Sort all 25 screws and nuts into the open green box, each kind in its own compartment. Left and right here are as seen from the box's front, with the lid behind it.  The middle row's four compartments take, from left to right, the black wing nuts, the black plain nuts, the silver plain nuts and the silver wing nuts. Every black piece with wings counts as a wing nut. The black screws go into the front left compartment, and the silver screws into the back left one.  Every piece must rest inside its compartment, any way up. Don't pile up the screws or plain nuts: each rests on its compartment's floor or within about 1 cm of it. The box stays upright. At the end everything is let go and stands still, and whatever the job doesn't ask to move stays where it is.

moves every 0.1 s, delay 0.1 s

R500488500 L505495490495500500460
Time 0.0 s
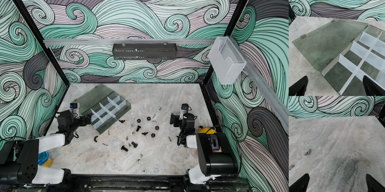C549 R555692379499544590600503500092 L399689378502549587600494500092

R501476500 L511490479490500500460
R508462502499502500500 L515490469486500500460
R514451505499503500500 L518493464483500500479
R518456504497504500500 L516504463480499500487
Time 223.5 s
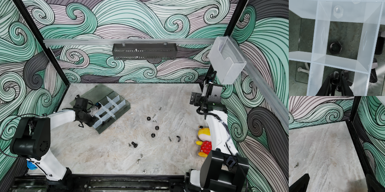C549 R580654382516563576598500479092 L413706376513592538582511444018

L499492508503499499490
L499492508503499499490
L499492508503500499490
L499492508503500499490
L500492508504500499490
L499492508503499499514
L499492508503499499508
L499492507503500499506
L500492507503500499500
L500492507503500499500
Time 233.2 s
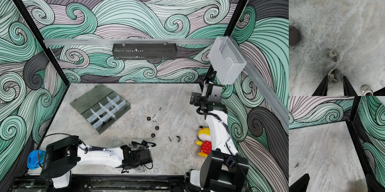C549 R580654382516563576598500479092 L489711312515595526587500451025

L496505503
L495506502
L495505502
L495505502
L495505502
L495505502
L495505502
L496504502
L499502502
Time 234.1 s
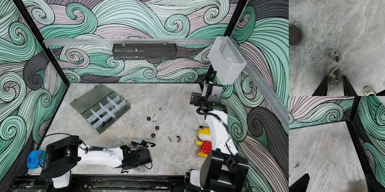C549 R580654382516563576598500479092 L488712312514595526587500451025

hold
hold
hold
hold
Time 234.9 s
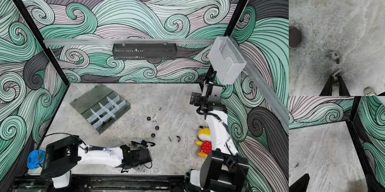C549 R580654382516563576598500479092 L488712313515595526587500451011

L498501499500500501491
L498501499
L498501499
L498501499
L498501499
L498501499
L498501499
hold
L499501499
L498501500
hold
L498501500
L499501499
L499501499
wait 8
L499488500
L499474500
L495462516501502499491
L494451533502503496491
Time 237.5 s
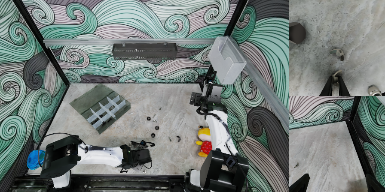C549 R580654382516563576598500479092 L485712312510596526587504451011

L495452546503504493491
L496459548503506492491
L497470543502509493491
L502477528502509494491
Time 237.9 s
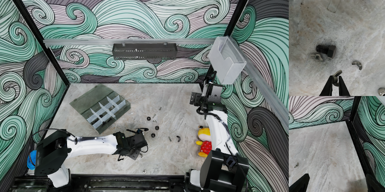C549 R580654382516563576598500479092 L480703326510596528587505451010

L504475529502509493491
L505472534503509491491
L503471541504509490491
L504473535504507490491
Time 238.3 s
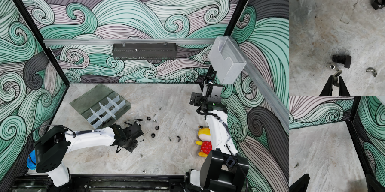C549 R580654382516563576598500479092 L475702337510596526584506447010

L506472535505508490491
L509470538505508489491
L508468545506509489491
L507472539505507490491
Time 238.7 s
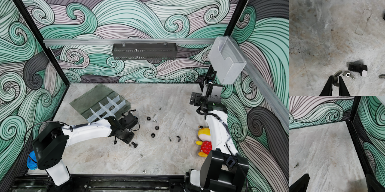C549 R580654382516563576598500479092 L471698348513595527582505444010

L505478537505507492491
L504481536504508493491
L502481542504509492491
L503480536504507492491
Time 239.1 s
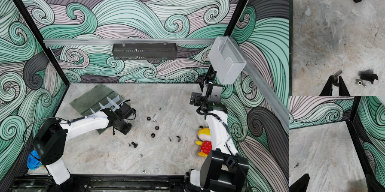C549 R580654382516563576598500479092 L469696357516595528581504441010

L501479538504507492491
L502479538504508493491
L502478543505509493491
L503479535505508493491
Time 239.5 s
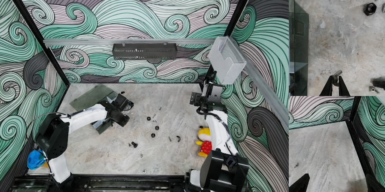C549 R580654382516563576598500479092 L465694369518594529579504438010

L500480536505508493491
L500481538504508493491
L499480545505509492491
L500481537505507493491
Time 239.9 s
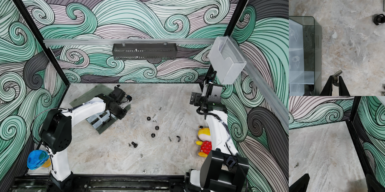C549 R580654382516563576598500479092 L462692380520594529576504435010

L500482535505507493491
L501483537505508493491
L500483545505509492491
L501484536505508493491
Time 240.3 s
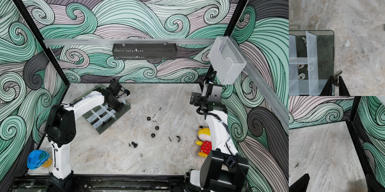C549 R580654382516563576598500479092 L459691393523593529573503432010

L497484536505507493491
L498484536504508493491
L499483541505508493491
L501485535505507493491
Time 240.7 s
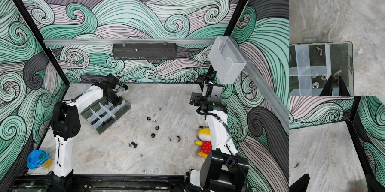C549 R580654382516563576598500479092 L455691403525592530571503430010

L499492525503506494491
L502496517501506495491
L505498515501506495491
L506497514501506495491
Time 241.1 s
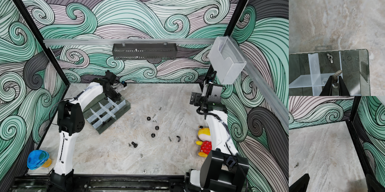C549 R580654382516563576598500479092 L452693410526592528569503428010

L506494513502505494491
L505492513502504494491
L505491512503503494491
L506491513503503494491
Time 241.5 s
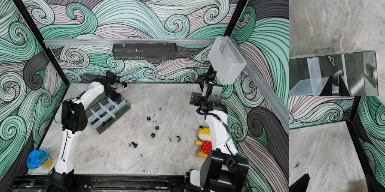C549 R580654382516563576598500479092 L452696412527593525567501426010

L506492512503503494491
L506490512503503494491
L506489510503503494491
L507486508504502494491
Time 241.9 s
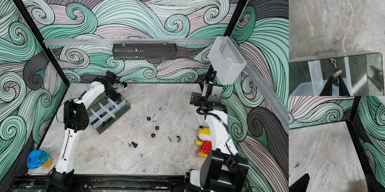C549 R580654382516563576598500479092 L451698414527594523566500425010

L508485508504502494491
L508485507504502494491
L508485508504502494491
L508486508505502494491
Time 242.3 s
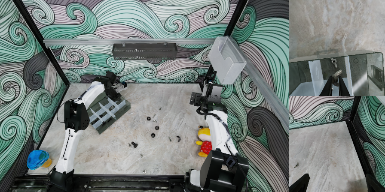C549 R580654382516563576598500479092 L451698414526594523566500425010

L508486509505502494491
L508486508505502494491
L508486508505502494491
L508486508505502494491
L508486508505502494491
L508486508505502494491
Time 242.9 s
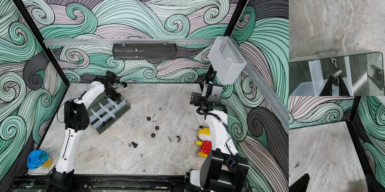C549 R580654382516563576598500479092 L451698414527594523566499425010

L507487508505501494491
L505488508504501495491
L503489506503500497491
L502490504503500498491
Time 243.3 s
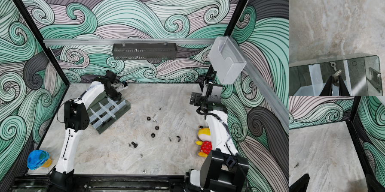C549 R580654382516563576598500479092 L453697415531592524565498424010

L502490504503500498491
L501491504503500498491
L501491503
L501491503
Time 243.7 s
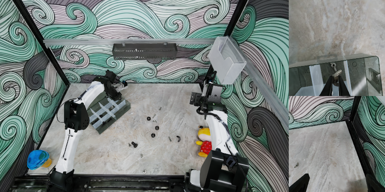C549 R580654382516563576598500479092 L453697415531592524565498424010

L500491502
L500491502
L500491502
L500491502
L500491502
L500500502
L501506502
L501509501
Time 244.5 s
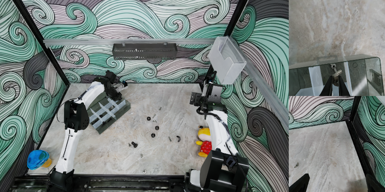C549 R580654382516563576598500479092 L453699415531592524565498424010

L502504504503499499491
L502499506504499499491
L502495507505499499491
L502497505504499499491
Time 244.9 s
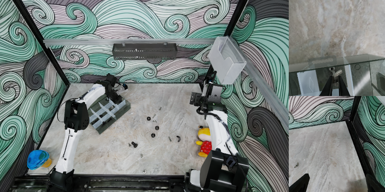C549 R580654382516563576598500479092 L453705415531592524565497424010

L501499503
L502496504503499499491
L502494505503499499491
L502492504503499499491
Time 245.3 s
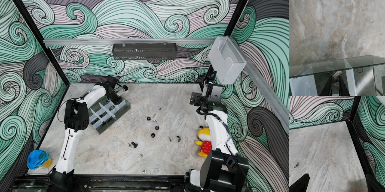C549 R580654382516563576598500479092 L453707415531592524565497424010

L501492503
L501493502
L501491502
L501491502
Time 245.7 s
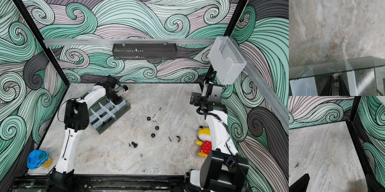C549 R580654382516563576598500479092 L453707415532592524565498424010

L501491502
L501491502
L501491502
L501491502
L501491502
L501491502
L501491502
L501491502
L501492502
L501492502
L501493501
L500495501
L500496501
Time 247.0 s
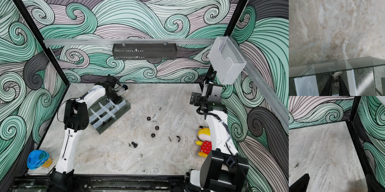C549 R580654382516563576598500479092 L453706415532591525565498424010

L500497501
L501498501
L501498501
L500498501
L500498501
L500498501
L501498501
L501497501501500500514
L500497501501500500508
L500498501501500500506
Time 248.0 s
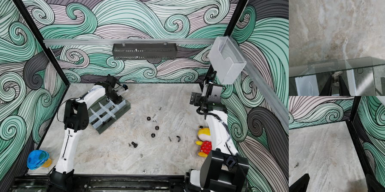C549 R580654382516563576598500479092 L453706415532591525565498424016

L500498500
hold
hold
hold
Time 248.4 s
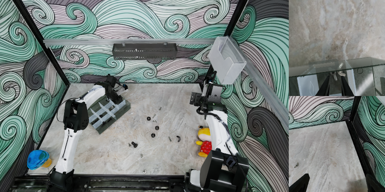C549 R580654382516563576598500479092 L453705416532591526565499424018

L500488499
L500475499502500500500
L501454499503499499500
L501435500505499498500
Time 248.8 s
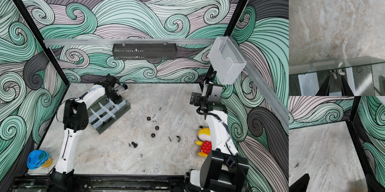C549 R580654382516563576598500479092 L453703415532591526565499424018

L514433489505499499500
L526442475
L534467463498501501521
L540489460495502502521
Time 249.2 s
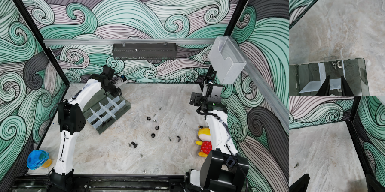C549 R580654382516563576598500479092 L457681414535587535566503425023

L536507461493501503512
L519513475493499504500
L517511478495498504500
L520506478498498503500
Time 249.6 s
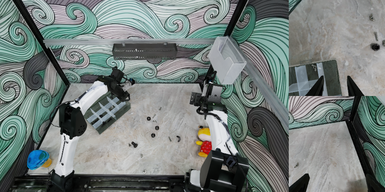C549 R580654382516563576598500479092 L470679403536589529563500422038

L526507472498499503500
L523503479
L527502481
L526503482501499501500
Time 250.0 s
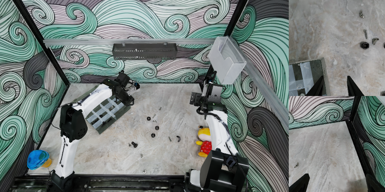C549 R580654382516563576598500479092 L477681394535590526562499421038

L529506477
L523504484
L526504481500499502500
L526504481
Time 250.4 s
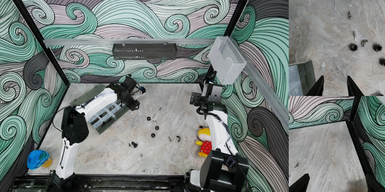C549 R580654382516563576598500479092 L485682387534591525561499421038

L529505477500499502500
L523505483
L520518488
L517530495
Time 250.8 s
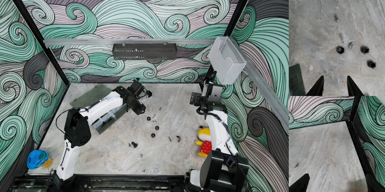C549 R580654382516563576598500479092 L494682379535591524560498420038

L516539497500498502500
L512532500500498502500
L511535502
L509540504500499503500
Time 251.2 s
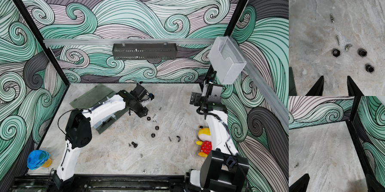C549 R580654382516563576598500479092 L498686378536590525561498421038

L506545504499499504500
L505546504498499505500
L505541503498499505500
L504536502499500504500
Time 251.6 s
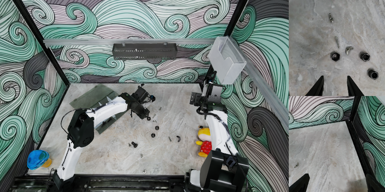C549 R580654382516563576598500479092 L499692379536590525561498421038

L504532501499500504500
L503532501499500504500
L503533501499500504500
L503535500498500504500
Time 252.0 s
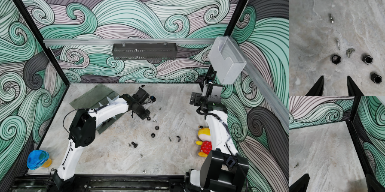C549 R580654382516563576598500479092 L500694380536589526561498421038

L502533499498500505500
L501531498498500505500
L500528498498500505500
L500526498498500504500
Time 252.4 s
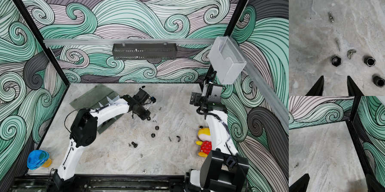C549 R580654382516563576598500479092 L501696380536589526561498421038

L500526497498500505500
L500526497498500505500
L500526497498500505500
L500526497498500505500
L499526497498500505500
L499526497498500505500
L499526497498500505500
L500526497498500505500
L500525498498500504500
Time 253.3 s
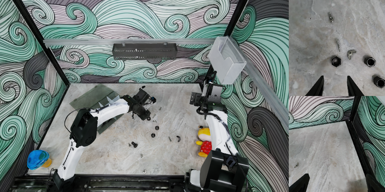C549 R580654382516563576598500479092 L501697380536589526561499421038

L499523498498500504500
L499518498498500503500
L500516499499500503500
L499516499499500503500
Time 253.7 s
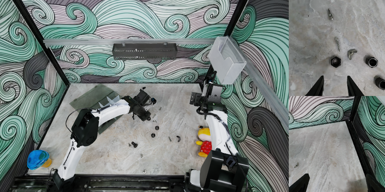C549 R580654382516563576598500479092 L501699380535590526561499421038

L499516499498500503500
L499516498498500503500
L499516499498500503500
L499516499498500503500
L499516499499500503500
L499516499498500503500
L499516499498500503500
L499516498498500503500
L499516499498500503500
L499516499499500503500
L499516499499500503500
L499516499499500503500
L499516498498500503500
L499516498498500503500
L499515498498500503500
L499512498499500503500
L499511499
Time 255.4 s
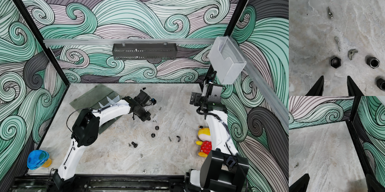C549 R580654382516563576598500479092 L501700380535590525561499421038

L499510499
L502518501
L504524502
L506527503
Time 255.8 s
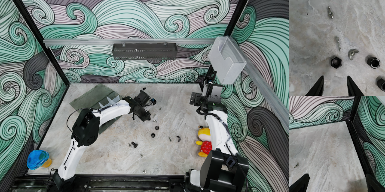C549 R580654382516563576598500479092 L501701380534590526561499421038

L507524504
L508517505
L509511507
L509508508
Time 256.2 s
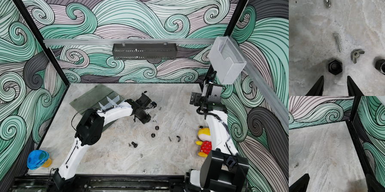C549 R580654382516563576598500479092 L501709380532592523561499421038

L509508507
L508510506
L507509505
L506507505
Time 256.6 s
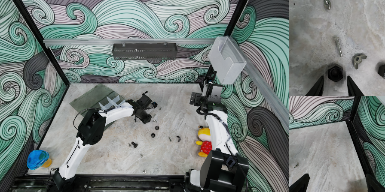C549 R580654382516563576598500479092 L503711381533591524561499421038

L505504504
L505502504
L504502504
L504502503
L504503503
L504503503
L504503503
L504503503
L504503503
L504503503
L504503503
L503503503
L503503503
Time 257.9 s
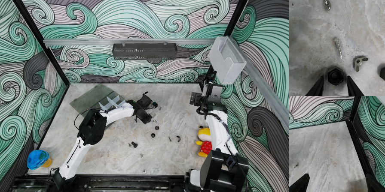C549 R580654382516563576598500479092 L503712382533591524561499421039

L502503502
L502503501
L502503501
L502502501
L502501501
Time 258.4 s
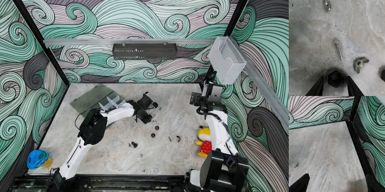C549 R580654382516563576598500479092 L504712382533591525561499421039

L502501501
hold
L501502500
L501502500
L501502500
L501502500
L501502500500500500462
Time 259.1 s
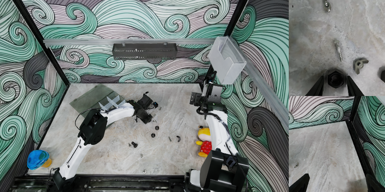C549 R580654382516563576598500479092 L504712382533591525561500421039

L501502501500500500462
L500501501500500500478
L500501501500500500478
L500501500500500500478
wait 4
L500488500
L500474500
L489461501499493500490
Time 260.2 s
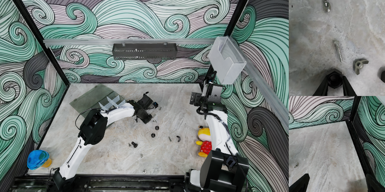C549 R580654382516563576598500479092 L504712382533591525561500421024

L477453502497487500490
L462456501496480499490
L455453503496476498490
L448456506497472497490
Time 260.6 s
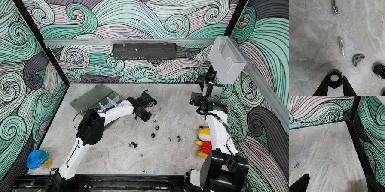C549 R580654382516563576598500479092 L499703382530592525571497429024

L446462507497470497490
L446469505496470498490
L448472503496471498490
L449471502497471497490
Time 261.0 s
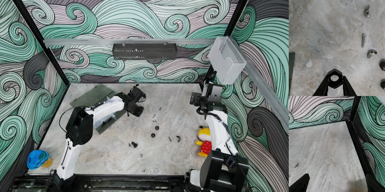C549 R580654382516563576598500479092 L486696385525592530586493449024

L447470501497471497490
L447470501497471496490
L447472502498471496490
L447479501498470496490
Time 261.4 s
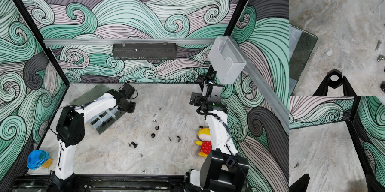C549 R580654382516563576598500479092 L471690388519592533597488479024

L447484500498470496490
L448489499498471496490
L449491500499471496490
L450491501500471496490
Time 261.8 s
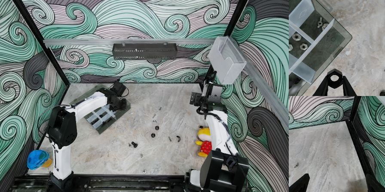C549 R580654382516563576598500479092 L457690388512594533599485508024

L451490503502471495490
L451490504503471495490
L451490504503471495490
L454489505504472495490
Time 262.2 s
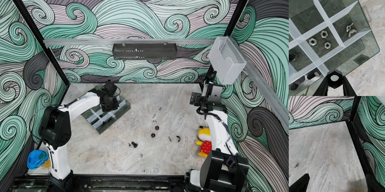C549 R580654382516563576598500479092 L443691390506594534592482535024

L459489504504475496490
L465489502504479497490
L472492500504483498490
L476495499504487499490
